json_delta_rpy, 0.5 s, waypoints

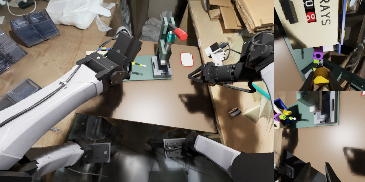R 263 -238 197, 39 49 -78, 2 -85 -53, 27. L 352 38 194, 71 -6 -70, 69 -12 71, 24. Camera 32 10 599, 41 -4 -91, -6 -100 1

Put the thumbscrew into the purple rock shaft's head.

{"right": {"position": {"x": -7.6, "y": -57.1, "z": 17.0}, "rotation": {"roll": -19.3, "pitch": -7.3, "yaw": 6.1}, "grip": 0.30}, "left": {"position": {"x": 10.4, "y": 1.1, "z": -5.4}, "rotation": {"roll": 1.6, "pitch": 0.6, "yaw": 2.3}, "grip": 0.00}}
